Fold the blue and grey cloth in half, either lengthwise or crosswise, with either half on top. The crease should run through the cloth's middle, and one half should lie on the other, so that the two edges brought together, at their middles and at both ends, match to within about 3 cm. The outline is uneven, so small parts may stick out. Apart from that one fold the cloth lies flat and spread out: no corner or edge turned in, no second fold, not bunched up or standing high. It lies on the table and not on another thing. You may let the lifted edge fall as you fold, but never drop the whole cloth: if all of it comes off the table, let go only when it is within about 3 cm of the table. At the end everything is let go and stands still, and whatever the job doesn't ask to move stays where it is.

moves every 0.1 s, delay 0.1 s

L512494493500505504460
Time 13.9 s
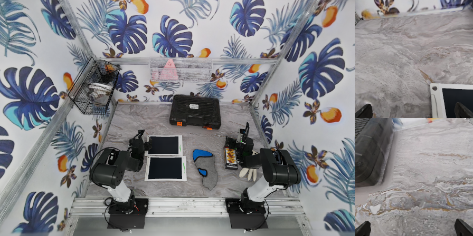C552 R597713375500546589599513493092 L441712375490540591599511506091

L524488486500511508460
L527485484500512509464
L529481483501513511484
L530484482500514513492
L526491481499512513500
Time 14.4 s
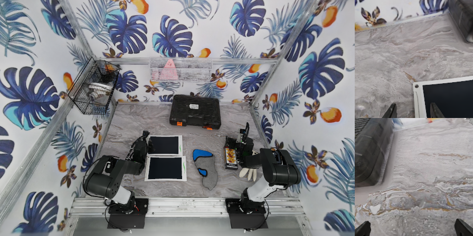C552 R597713375500546589599513493092 L452705370502537593598520490037

L525492479498512514500
L526493478498512515500
L523494479498510513500
L523495478499511514500
L523498475498511515500
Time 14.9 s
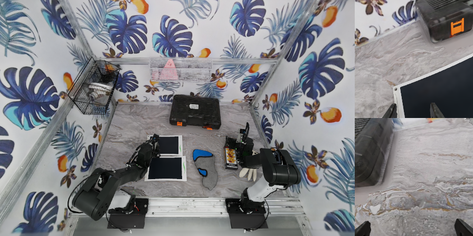C552 R597713375500546589599513493092 L465700363515537592591533473037

L521500477498510514500
L522499476499511514500
L522500475499511515500
L520500477499510514500
L521498477500511514500
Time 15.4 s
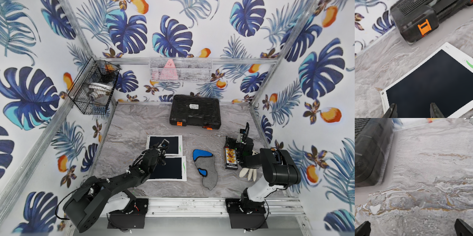C552 R597713375500546589599513493092 L478699352527540587577545455037

L522498477501511515500
L521495480501510513500
L524492480502510512500
L525490480503510512500
L523489482503509510500
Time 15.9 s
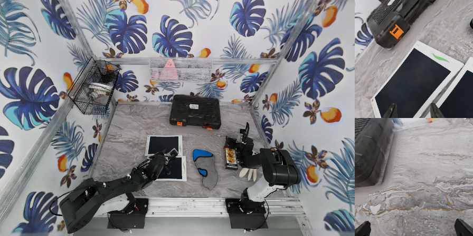C552 R597713375500546589599513493092 L489700341536546581559556442037

L523491481503510511500
L525491479503511512500
L523492481503510511500
L524494480502510512500
L524497479502511513500
